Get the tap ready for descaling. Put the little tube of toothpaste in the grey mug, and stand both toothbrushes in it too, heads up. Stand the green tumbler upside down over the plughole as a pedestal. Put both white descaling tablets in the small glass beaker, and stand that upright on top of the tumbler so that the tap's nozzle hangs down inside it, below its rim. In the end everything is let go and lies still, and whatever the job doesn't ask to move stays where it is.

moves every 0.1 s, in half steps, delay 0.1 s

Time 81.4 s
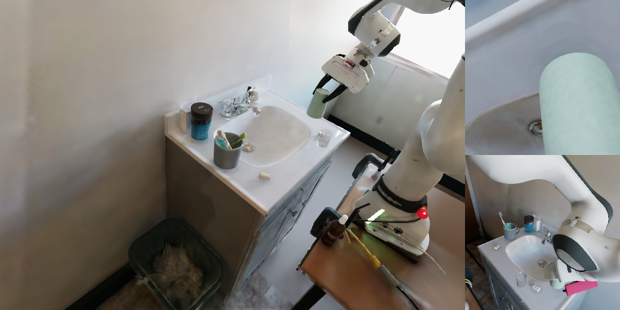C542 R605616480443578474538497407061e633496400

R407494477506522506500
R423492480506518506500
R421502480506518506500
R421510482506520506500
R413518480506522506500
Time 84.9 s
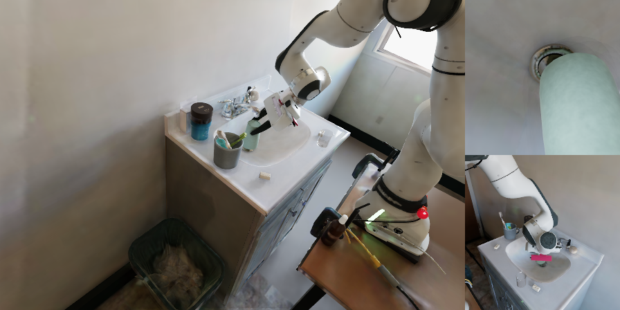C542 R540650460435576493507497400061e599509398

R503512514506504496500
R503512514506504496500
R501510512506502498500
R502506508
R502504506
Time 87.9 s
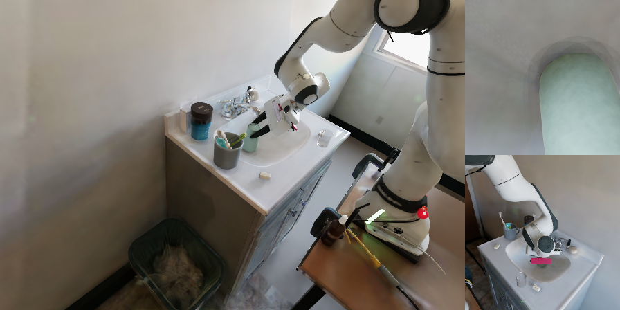C542 R541656462435576498504501400061e596511400

R496508502498498504518
R498508502498498504518
R498508502498498502512
R500506502
R500504500
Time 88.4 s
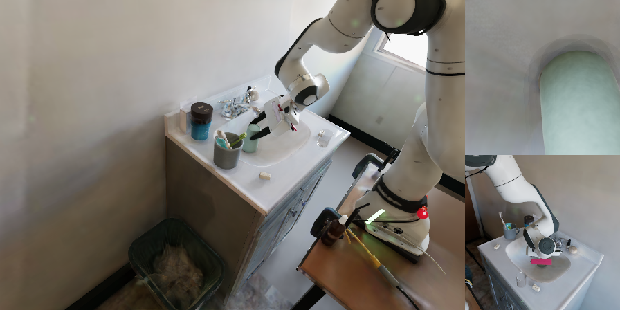C542 R541656462434575497505500400077e596512400

hold
hold
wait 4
R520468499502498498500
R538438500504494498500
R556408501506492496500
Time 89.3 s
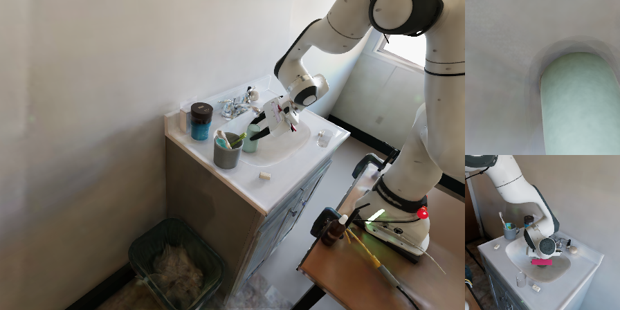C542 R541657462435576496507500400077e597512400

R568384497508494496500
R579382472512488495494
R585390446518482493494
R580414418522474491488
R571436399527466489488
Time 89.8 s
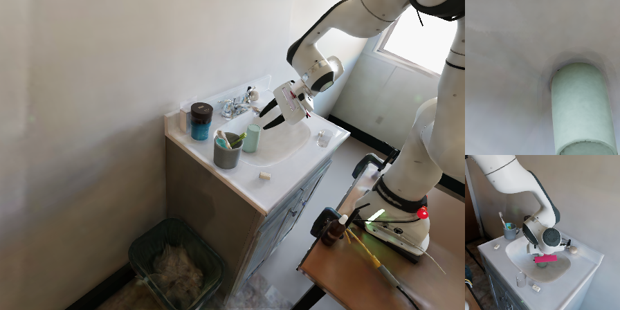C542 R552642463439579496518509402071e611502396

R551454394529460489488
R537466400531458490488
R523472409531456488488
R516476419531454488488
R510478426531454488488
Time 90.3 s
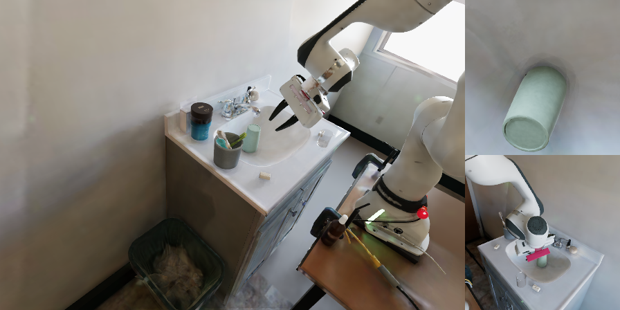C542 R559635449446584495542522412048e628494389

R505478432531454488488
R503480436529452487491
R501482438529452487495
R501482440527454489500
R499482440525456489500
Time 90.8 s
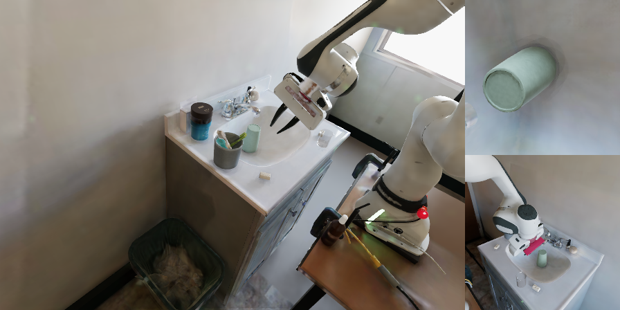C542 R558633440456590495570531436033e635492385

R499482440523456489500
R501482440523456489500
R503482444521456489500
R505482446521456489500
R503484448519454489500
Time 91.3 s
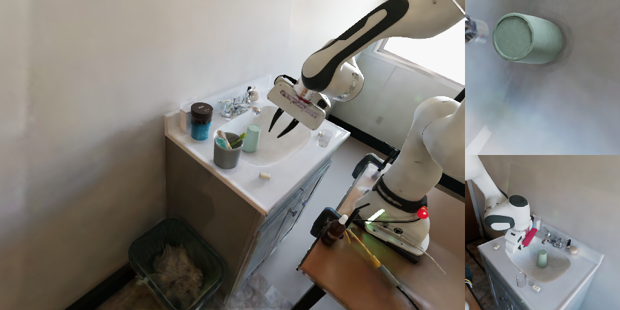C542 R556631431465593495588531463033e639492382

R503484446517454489500
R503484444515454489500
R505484442513452487500
R505484442511452487500
R505484442511452487500
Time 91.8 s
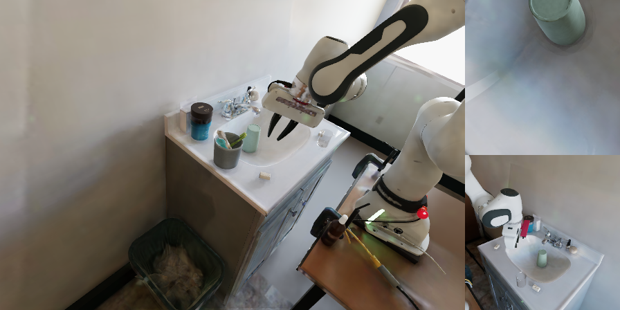C542 R554629422475597497597525500033e641491378

R505484444509452486500
R503484446509450486500
R502482450507448486500
R498482452507446486500
R496480452507444486500
